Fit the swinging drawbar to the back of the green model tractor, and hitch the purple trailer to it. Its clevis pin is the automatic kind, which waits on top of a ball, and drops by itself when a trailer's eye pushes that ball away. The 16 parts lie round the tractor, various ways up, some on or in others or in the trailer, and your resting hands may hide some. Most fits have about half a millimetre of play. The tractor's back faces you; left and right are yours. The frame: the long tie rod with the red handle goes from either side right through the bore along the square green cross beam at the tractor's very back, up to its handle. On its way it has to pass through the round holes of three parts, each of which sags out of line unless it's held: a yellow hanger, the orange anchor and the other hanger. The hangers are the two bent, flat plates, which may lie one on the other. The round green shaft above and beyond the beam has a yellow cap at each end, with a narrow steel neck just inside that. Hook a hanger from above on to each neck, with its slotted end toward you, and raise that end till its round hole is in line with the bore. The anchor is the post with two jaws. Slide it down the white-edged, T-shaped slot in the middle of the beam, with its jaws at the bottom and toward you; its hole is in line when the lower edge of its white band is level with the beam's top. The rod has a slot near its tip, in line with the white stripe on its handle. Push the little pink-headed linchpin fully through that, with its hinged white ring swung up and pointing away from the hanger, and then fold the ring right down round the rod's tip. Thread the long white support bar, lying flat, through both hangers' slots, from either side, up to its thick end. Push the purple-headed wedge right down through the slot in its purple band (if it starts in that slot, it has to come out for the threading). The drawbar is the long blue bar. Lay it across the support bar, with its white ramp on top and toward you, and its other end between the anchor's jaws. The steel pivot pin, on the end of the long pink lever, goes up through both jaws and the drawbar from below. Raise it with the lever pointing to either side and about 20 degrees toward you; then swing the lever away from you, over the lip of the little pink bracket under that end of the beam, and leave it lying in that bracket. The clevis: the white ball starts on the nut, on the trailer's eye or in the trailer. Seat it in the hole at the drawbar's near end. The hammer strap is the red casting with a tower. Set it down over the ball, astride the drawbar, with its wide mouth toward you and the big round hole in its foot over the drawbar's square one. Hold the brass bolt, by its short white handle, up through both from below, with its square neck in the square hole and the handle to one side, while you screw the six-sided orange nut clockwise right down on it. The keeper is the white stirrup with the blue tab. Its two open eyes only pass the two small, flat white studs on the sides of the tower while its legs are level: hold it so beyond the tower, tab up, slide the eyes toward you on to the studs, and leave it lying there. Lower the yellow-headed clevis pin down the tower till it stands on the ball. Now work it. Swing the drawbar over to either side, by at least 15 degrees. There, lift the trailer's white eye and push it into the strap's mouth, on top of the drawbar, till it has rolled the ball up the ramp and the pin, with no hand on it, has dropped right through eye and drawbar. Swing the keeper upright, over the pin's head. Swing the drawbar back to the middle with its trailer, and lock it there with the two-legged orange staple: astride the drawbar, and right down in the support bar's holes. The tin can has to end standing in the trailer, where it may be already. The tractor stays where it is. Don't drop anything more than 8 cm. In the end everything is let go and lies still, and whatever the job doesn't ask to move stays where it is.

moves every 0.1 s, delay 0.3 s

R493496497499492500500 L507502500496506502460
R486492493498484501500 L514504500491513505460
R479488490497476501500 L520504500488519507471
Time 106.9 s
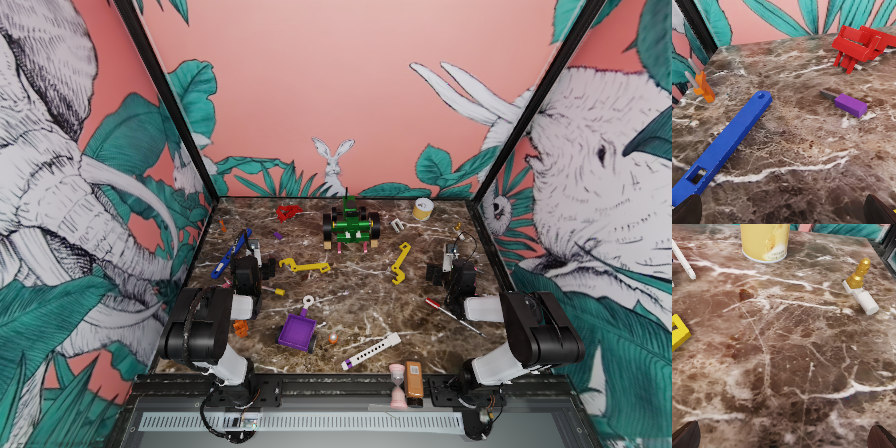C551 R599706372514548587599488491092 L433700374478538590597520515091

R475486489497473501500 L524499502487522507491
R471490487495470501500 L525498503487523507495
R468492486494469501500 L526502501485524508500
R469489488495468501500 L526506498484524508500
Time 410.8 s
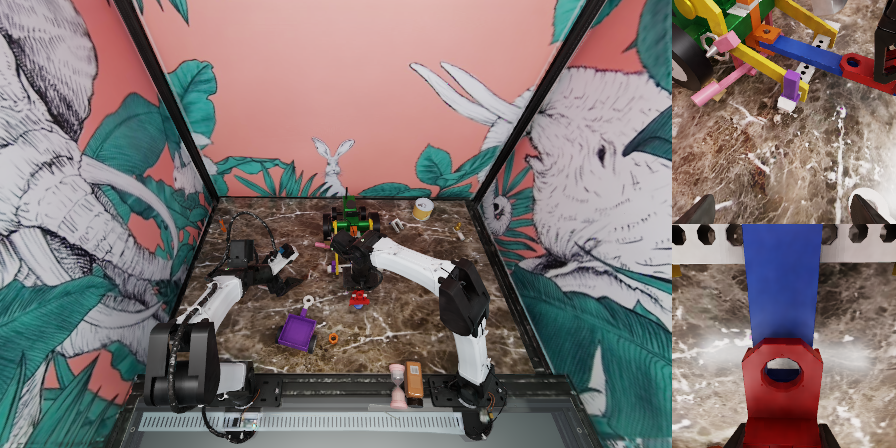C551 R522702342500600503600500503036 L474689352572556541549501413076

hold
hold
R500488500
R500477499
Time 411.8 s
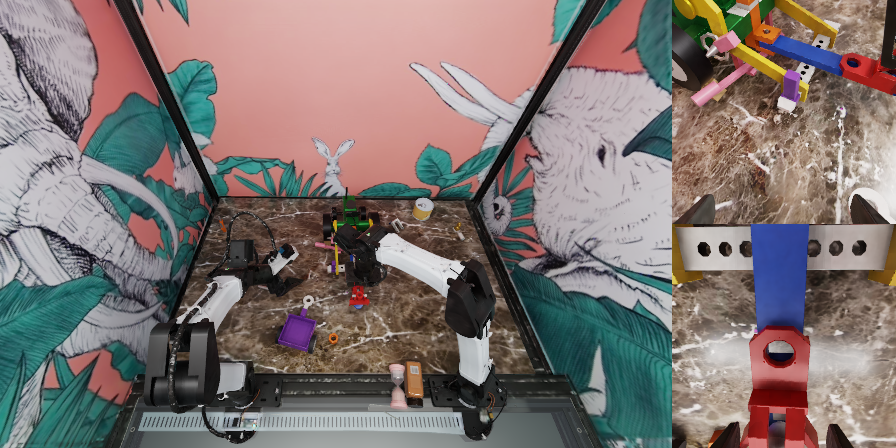C551 R524694344497600505600503504047 L474689352572556541549501413076

R532505519505495497500
R532504522506495498500
R536502525507495499500
R530501523507497499500
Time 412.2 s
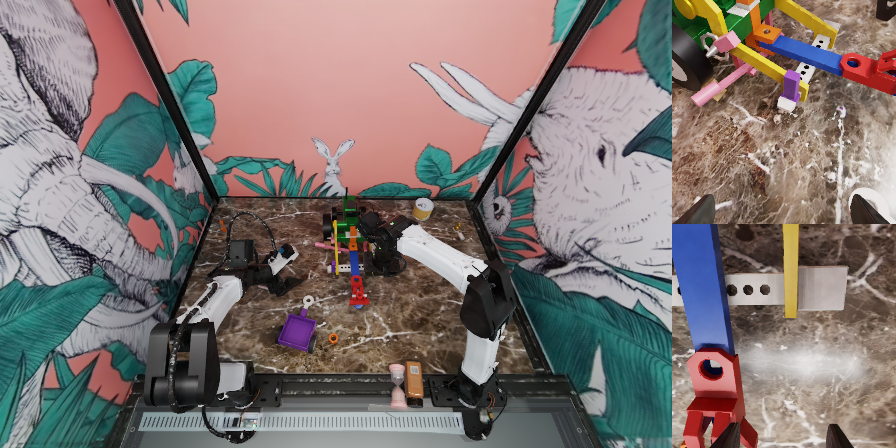C551 R537692350498600508600502503047 L474689352572556541549501413076

R530502523507496499493
R531503524507495499493
R536504526507495499500
R530503524506496499500
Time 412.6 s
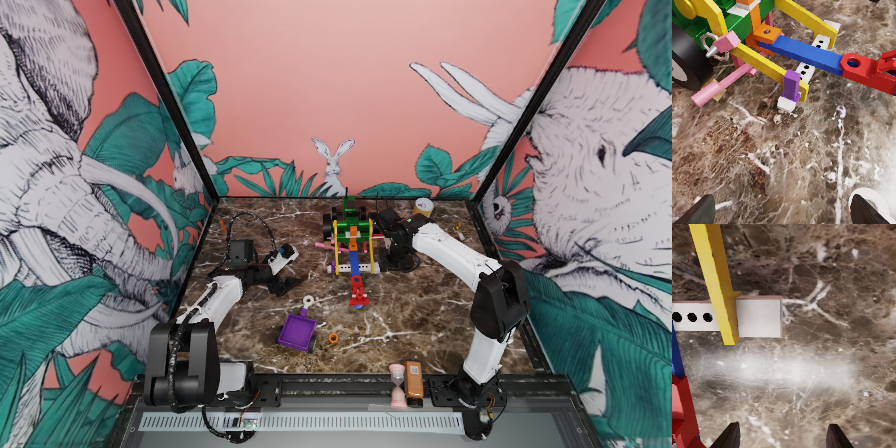C551 R548692356498599512600502504046 L474689352572556541549501413076

R529503523507496499500
R530503524507495499500
R535504525507495499500
R529503523506496500500
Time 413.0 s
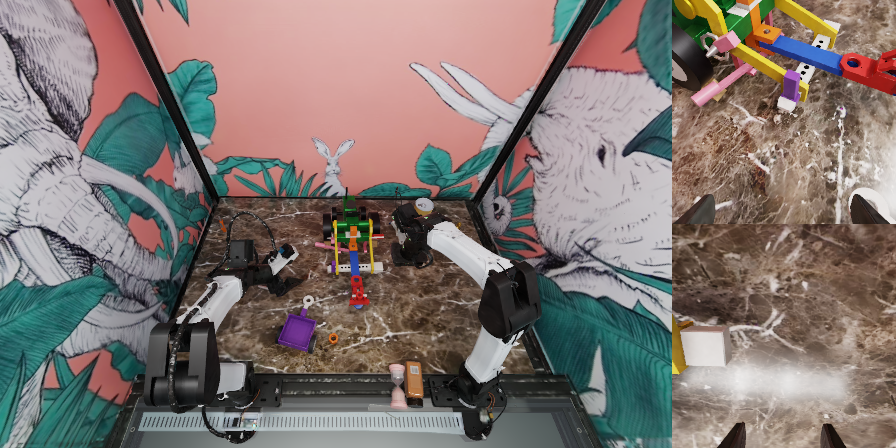C551 R559693362498599517600502505041 L474689352572556541549501413076

R527504523506496500500
R528505523506495500500
R532506526507495500500
R528506522506496500500
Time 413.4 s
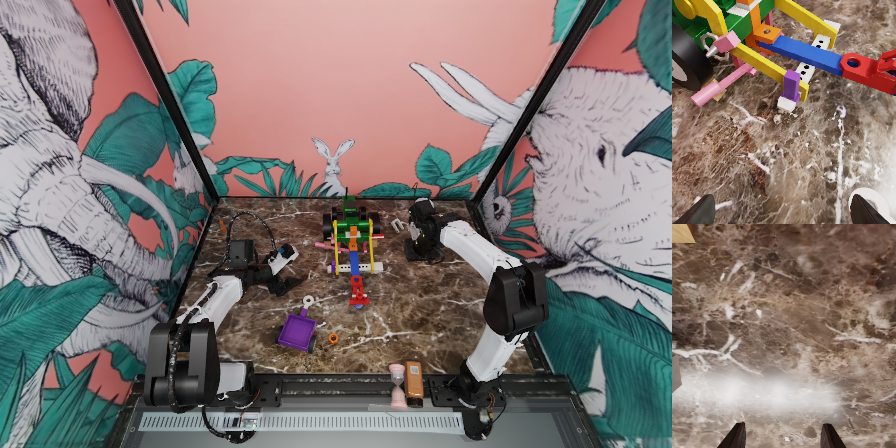C551 R570694368498598522600500506041 L474689352572556541549501413076

R527507523505495500500
R527509524505494501500
R532512527505495501500
R527513524504496501500
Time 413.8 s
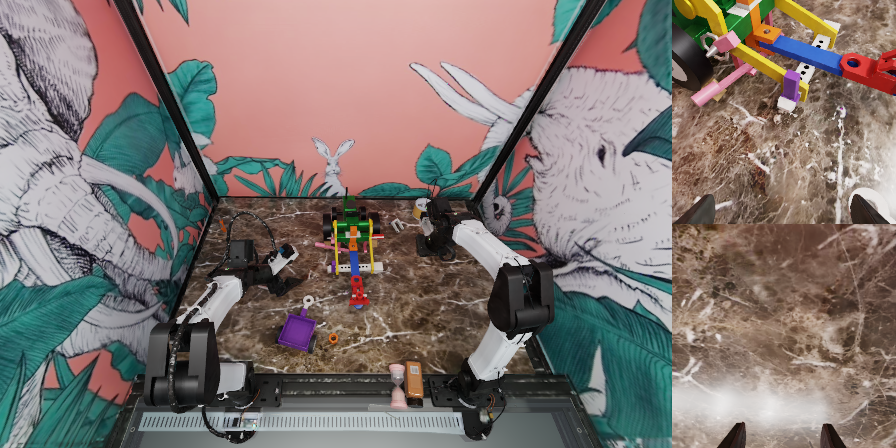C551 R580695374498596528600500507041 L474689352572556541549501413076

R526515525504495500500
R526514527505495501500
R531514531506495501500
R528512528505496501500
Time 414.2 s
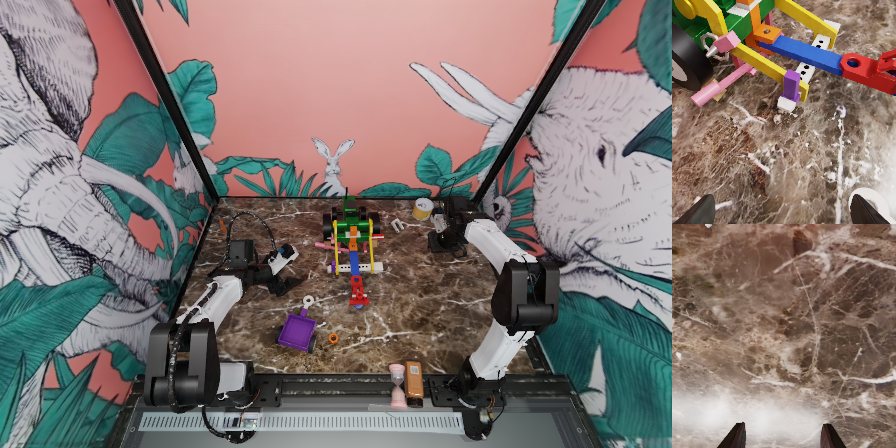C551 R591696379498595532600500508041 L474689352572556541549501413076

R528510530506495500500
R528509532507495501500
R533511534507495501500
R528511529506496501500
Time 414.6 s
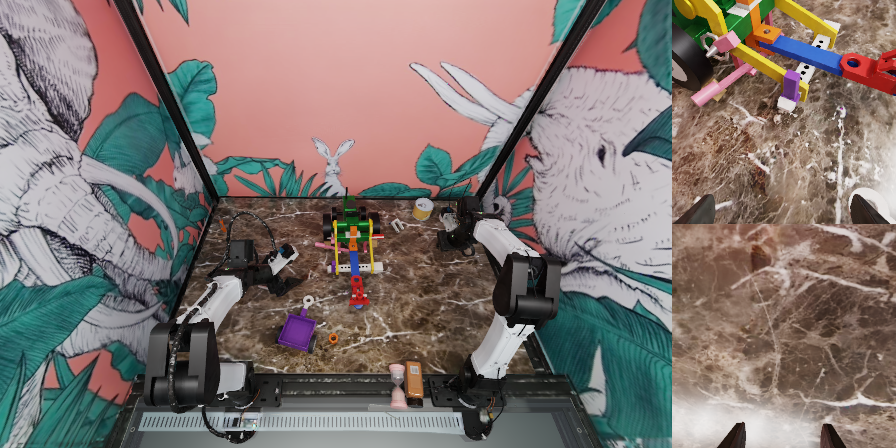C551 R601699384497594535600500510041 L474689352572556541549501413076

R528512528506496501500
R528512529506495501500
R532513533507495501500
R529513529506496501500
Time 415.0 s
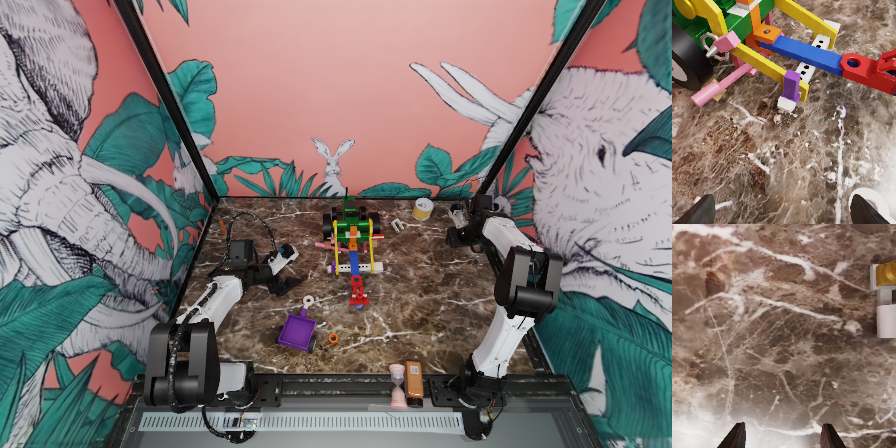C551 R611701391496592540599499511041 L474689352572556541549501413076

R525513524505496501500
R519512522505496501500
R516512522505496501500
R516512520504496501500
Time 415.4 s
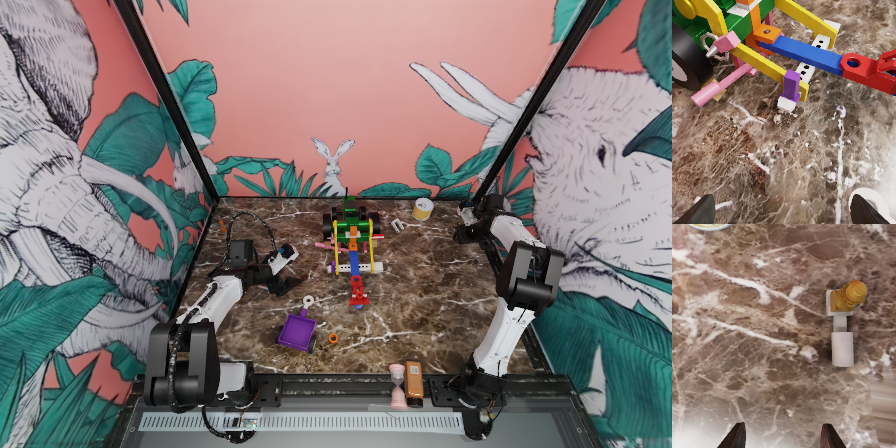C551 R621703397495590544599499513041 L474689352572556541549501413076

R514512518504497501500
R511511516503497501500
R509511514503498501500
R509511514503498501500
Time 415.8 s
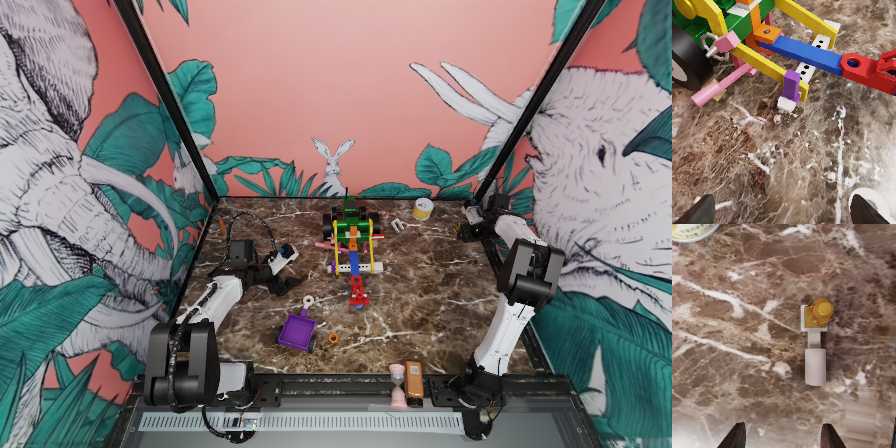C551 R626705401494588547599499515041 L474689352572556541549501413076

R509511513502498501500
R510511514502498501500
R508511513502498501500
R505511509
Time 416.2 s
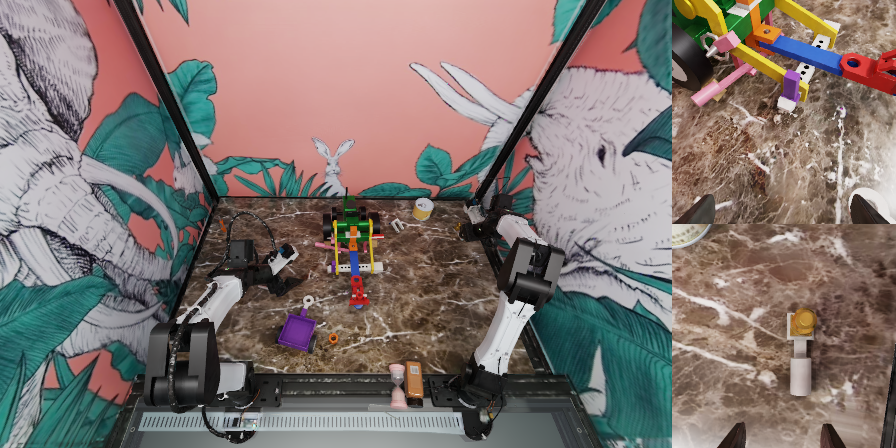C551 R629706403494587548599498516041 L474689352572556541549501413076

R503511507
R502511508
R502511508
R502511508
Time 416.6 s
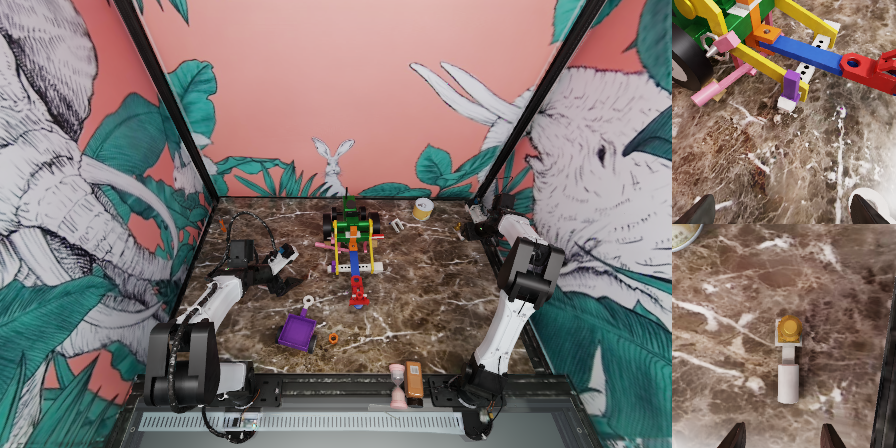C551 R630706404494587549599498516041 L474689352572556541549501413076

R502509506
R501504504
R501499503
R501497503
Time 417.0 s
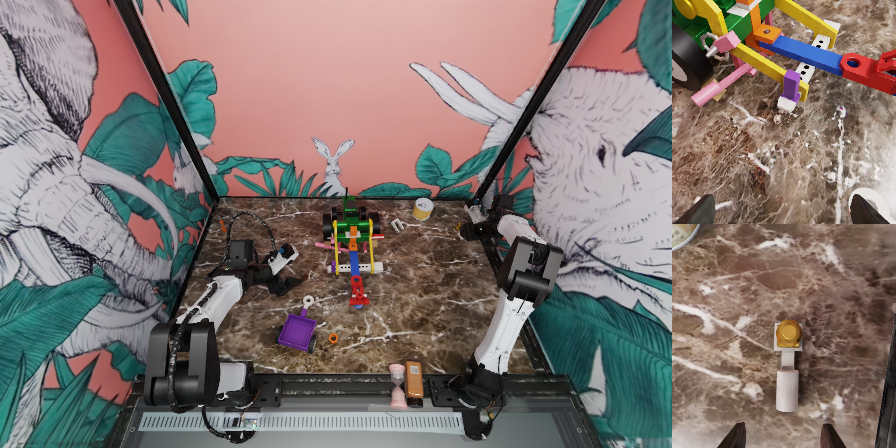C551 R631708405493587549598499517041 L474689352572556541549501413076

R500498501
R500500500
hold
hold
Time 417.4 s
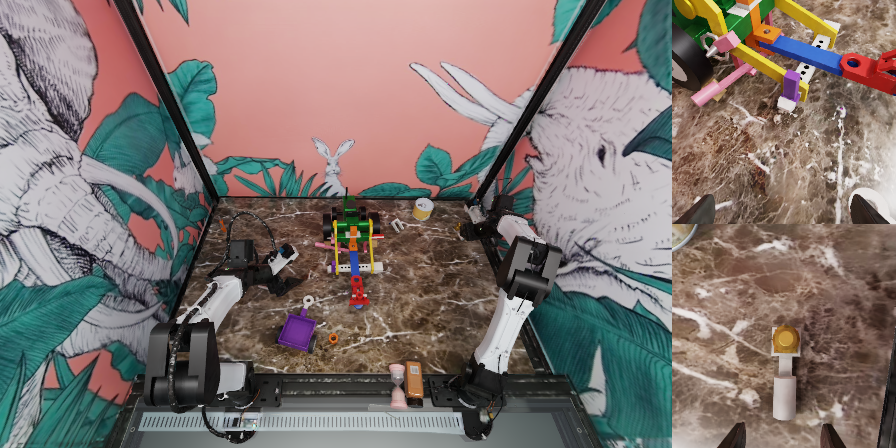C551 R631708406492586550598499518041 L474689352572556541549501413076

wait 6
R499508501
R498514503
R497518505
R497516505
R497513504
R498510504
R498510504
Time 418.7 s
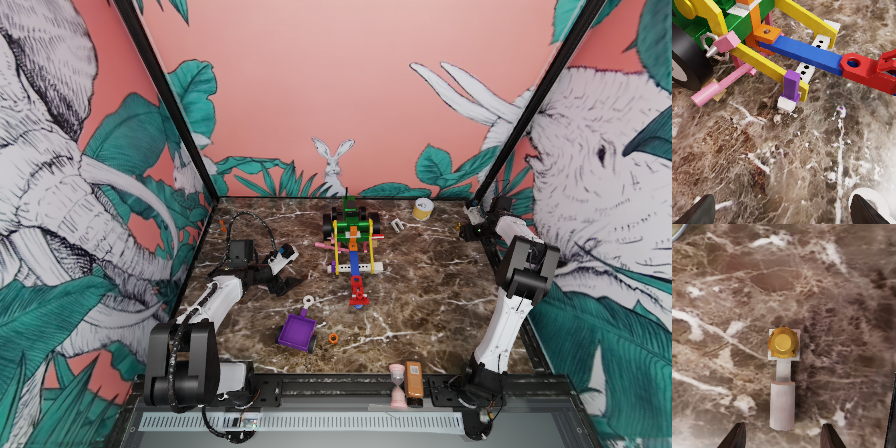C551 R631712407492587549598499518041 L474689352572556541549501413076

R497513504
R496514503
R496512503
R496508503
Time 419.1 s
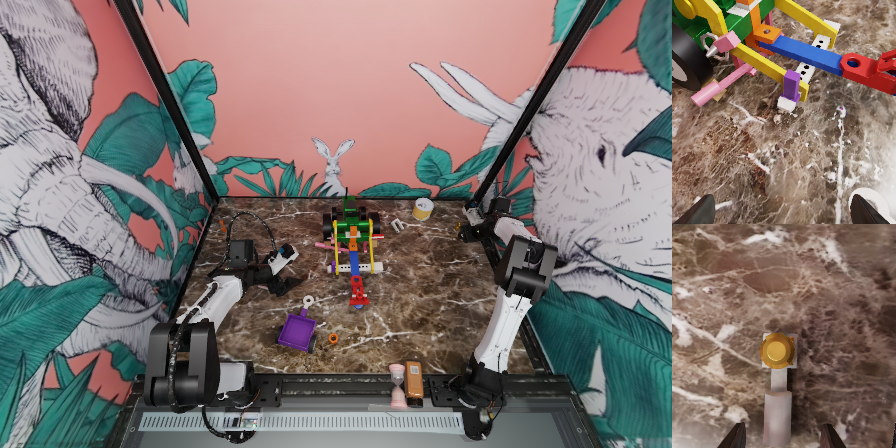C551 R632714408492586550598499518041 L474689352572556541549501413076

R495506502
R495504501
R495503501
R495503501
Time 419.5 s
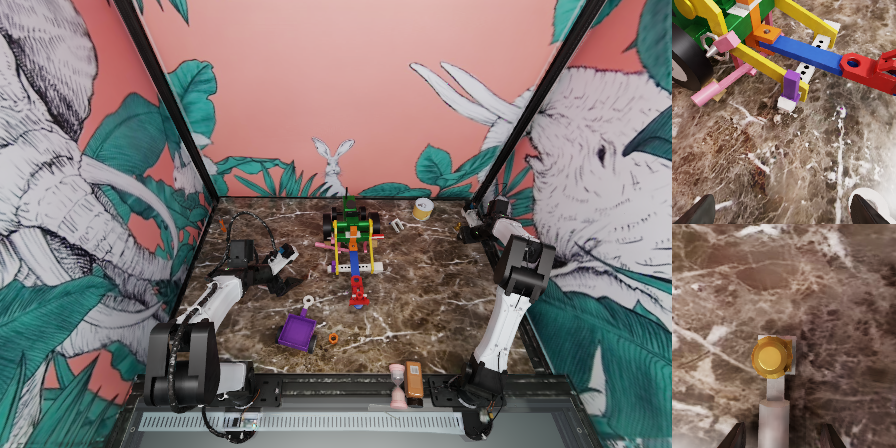C551 R632717409492586550598499518041 L474689352572556541549501413076

R495504500
R495504500
R497504499
R498505498
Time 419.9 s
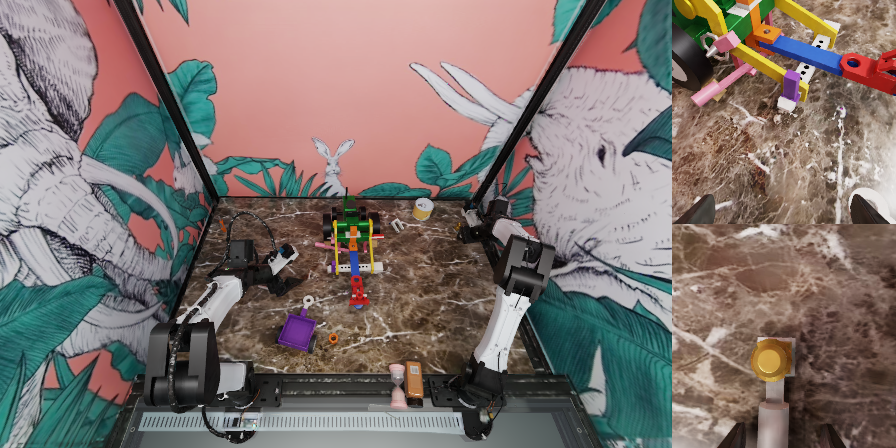C551 R632717409492586550598499518041 L474689352572556541549501413076

R500504497
R500503497
R500502498
hold
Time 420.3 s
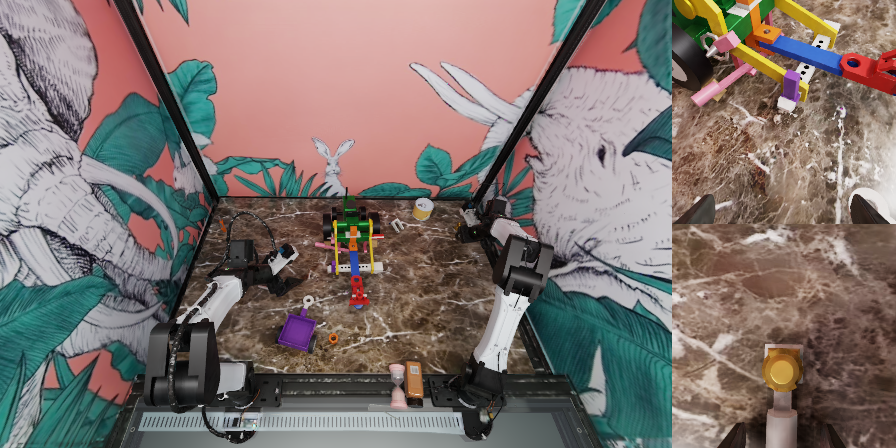C551 R631717410492586551598499518041 L474689352572556541549501413076

hold
hold
R500500500500500499460
R500500500500500499460
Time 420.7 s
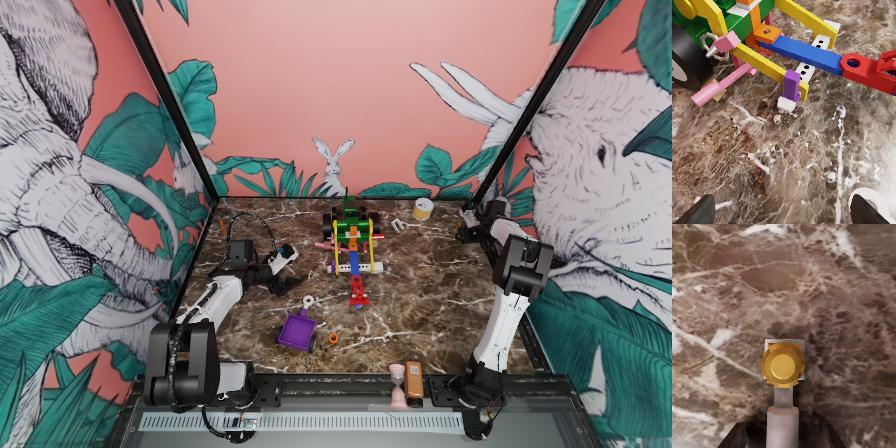C551 R631717409492586550599499517041 L474689352572556541549501413076

R500500500500500499481
R500500499500500500485
R500500499500500500485
R500500499500500500485
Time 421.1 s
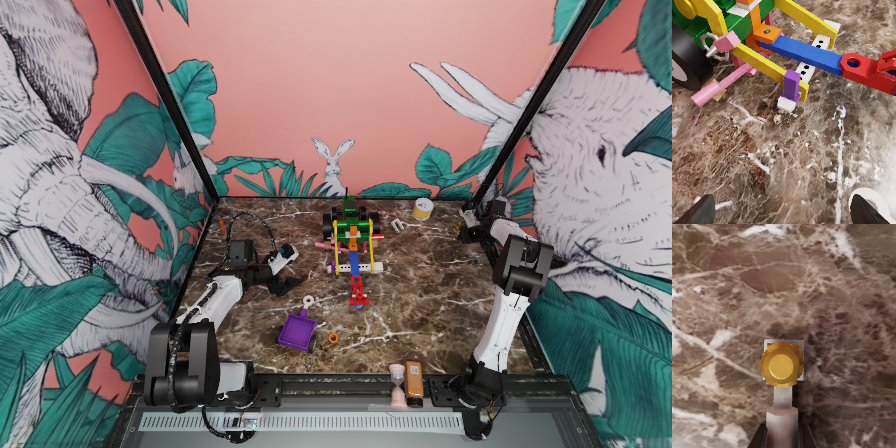C551 R631717409493586550599498517016 L474689352572556541549501413076

hold
hold
hold
hold
R500491498 L515501499500505498460
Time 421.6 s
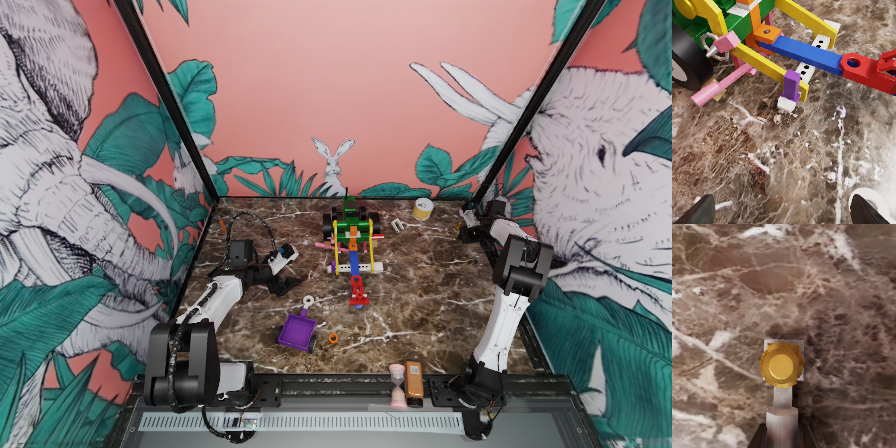C551 R631717409493586550599498517016 L474689352572556541549501413076

R499482498 L530502499501510497460
R499476498 L537502500502512496469
R494471489499498500490 L540500502503513494489
R489465482500495499490 L541496505505513493494
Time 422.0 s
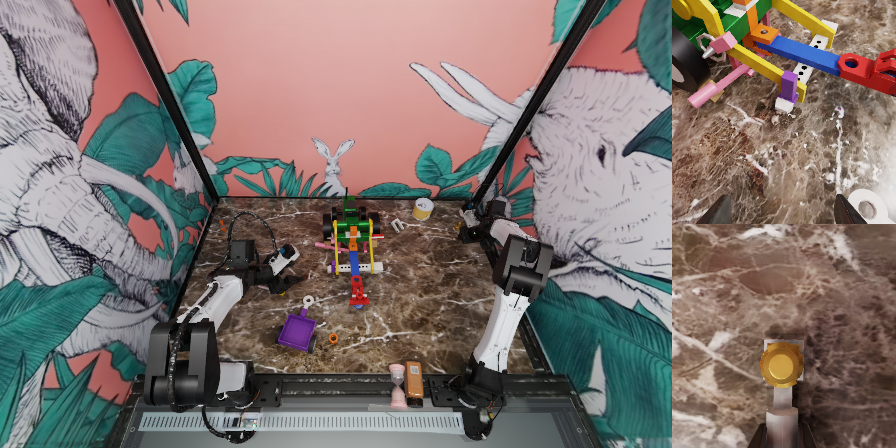C551 R631717410493586551599498517016 L476689352573556539547501411047

R486463478501494499490 L539494506505512493500
R481465477503490499490 L539491507506512493500
R476469477505487498490 L539490507506512492500
R472475474506485499490 L541491506506513492500
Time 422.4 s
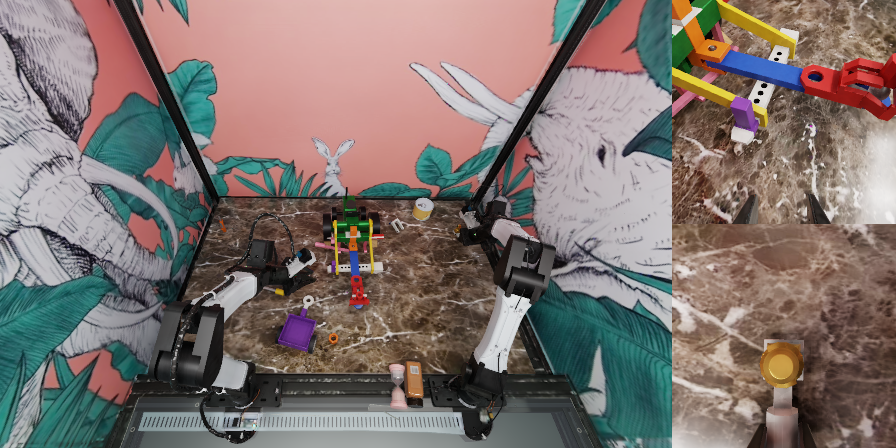C551 R629716404491589546598500518016 L489693350580554526532498405026

R478476487507487499490 L529492505504509494500
R478475492509487499490 L528492505504509494500
R476474492510486499490 L531492505504510493500
R469476482508484500490 L539494505504512493500
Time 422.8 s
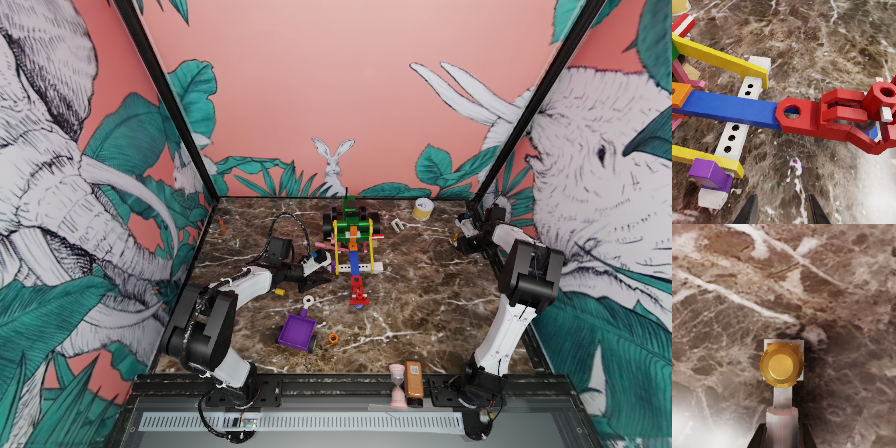C551 R622715392488591540596501526016 L501693350586549516519500402026

R476474492509486500490 L530495502503510494500
R476475494509486500490 L516493503503505495500
R474477491509485500490 L505491504503502496500
R467480482507483501490 L502492505502500497500
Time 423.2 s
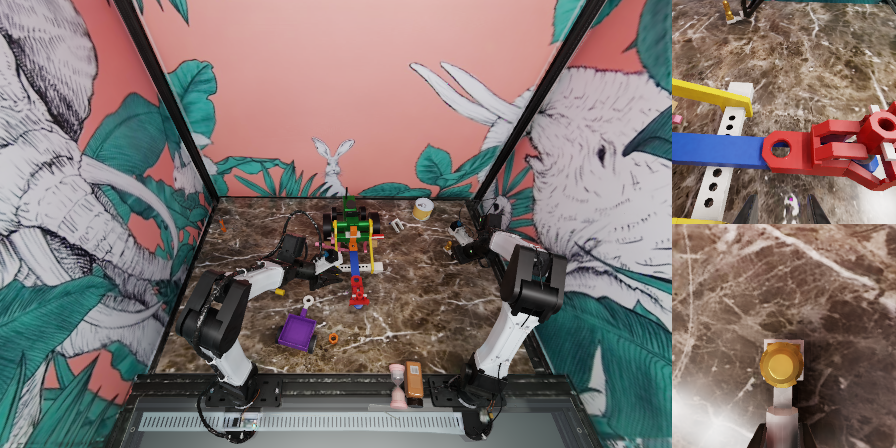C551 R614715383484591538593501537016 L511694350589545508508501400026

R474479490508486501490 L501493504
R473478492508486501490 L501494504
R471480489508485502490 L501495504
R464482483507483502490 L500496503
